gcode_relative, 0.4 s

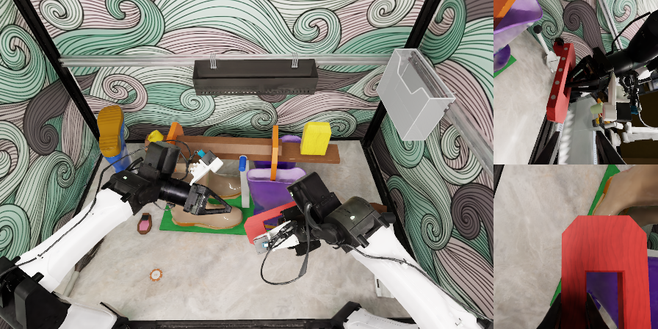R 186 -134 252, 31 40 -86, 83 33 45, 21. L 218 1 318, -21 -94 -27, -57 -11 82, 35. Camera -127 -56 888, 64 1 -77, 0 -100 -1

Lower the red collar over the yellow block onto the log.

T1 G91 G1 X-3.8 Y14.0 Z10.0 A-1.2 B-2.0 C8.5 S0.0
T2 G91 G1 X0.0 Y0.0 Z0.0 A0.0 B0.0 C0.0 S34.4
